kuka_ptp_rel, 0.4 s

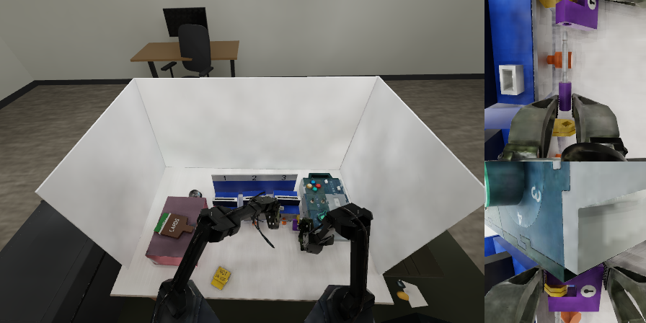R joints 21 26 59 31 -46 84, 360 -220 48, 76 -8 -65, -65 3 -76, 54. L joints -44 38 -3 -4 40 -129, 380 -86 68, 16 -20 -97, -98 3 -17, 14. Camera -123 36 1010, 69 4 -72, 3 -100 -3

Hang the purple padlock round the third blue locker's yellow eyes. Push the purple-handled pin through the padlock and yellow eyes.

R: PTP_REL {A1 0.09, A2 0.10, A3 0.05, A4 -0.07, A5 -0.09, A6 0.02}
R: GRIP(41.7)
L: PTP_REL {A1 -0.36, A2 0.46, A3 -0.86, A4 0.19, A5 0.37, A6 -0.52}
L: GRIP(0.0)
